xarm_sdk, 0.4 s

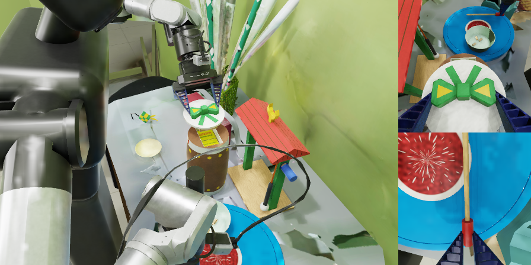R 195 -290 108, 6 0 -100, 6 -100 0, 14. L 320 115 283, 9 -75 -65, -99 -11 0, 84. Camera 169 -611 851, 14 73 -67, 98 -19 0
right.set_servo_cartesian([195.1, -290.3, 108.3, 180.0, -3.2, 3.3])
right.set_gripper_position(117)
left.set_servo_cartesian([320.1, 115.3, 283.1, 180.0, -49.2, -83.4])
left.set_gripper_position(688)

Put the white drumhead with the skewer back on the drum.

right.set_servo_cartesian([195.0, -290.2, 108.2, 180.0, -3.2, 3.3])
right.set_gripper_position(0)
left.set_servo_cartesian([323.0, 101.5, 279.0, 179.8, -49.3, -83.1])
left.set_gripper_position(579)
